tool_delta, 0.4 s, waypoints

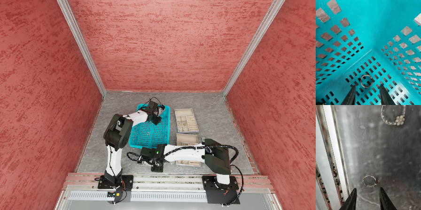R -8 851 205, -11 99 0, 4 1 100, 36. L 5 843 545, 39 84 38, 71 0 -71, 37. Camera 880, 0 77 63, 100 0 0

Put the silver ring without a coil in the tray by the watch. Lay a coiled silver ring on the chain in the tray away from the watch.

R500501527499494500501 L484499529498500501499
